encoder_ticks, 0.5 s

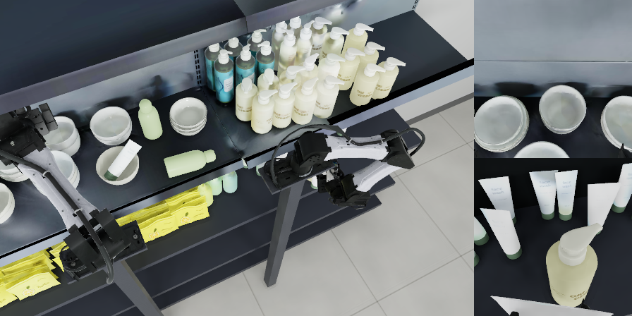R joints -108 191 71 11 -64 -106, 94 -516 -309, 90 -16 -41, -20 -98 -6, 37. L joints 17 52 65 -48 16 10, 277 352 309, 84 -2 -54, -2 -100 2, 92. Camera -516 156 1116, 48 -23 -84, -43 -90 0
821,4218,2858,2173,1318,838,37,2244,2642,2785,1506,2231,2161,92

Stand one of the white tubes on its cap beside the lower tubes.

989,4241,2870,2134,1296,765,0,2244,2642,2785,1506,2231,2161,92
